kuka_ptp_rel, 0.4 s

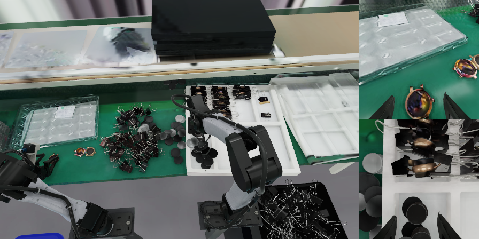R joints 17 92 52 -25 11 19, 352 -150 72, 47 -4 -88, -7 -100 1, 50. L joints 66 118 61 -28 61 83, 273 486 38, 81 -31 -49, -34 -94 2, 61. Camera -143 -45 877, 56 -3 -83, -7 -100 -2

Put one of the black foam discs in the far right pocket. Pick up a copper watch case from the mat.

R: PTP_REL {A1 0.09, A2 0.83, A3 -3.55, A4 4.35, A5 -0.05, A6 0.13}
R: GRIP(48.3)
L: PTP_REL {A1 1.35, A2 2.84, A3 0.50, A4 -0.33, A5 0.04, A6 2.69}
L: GRIP(60.5)
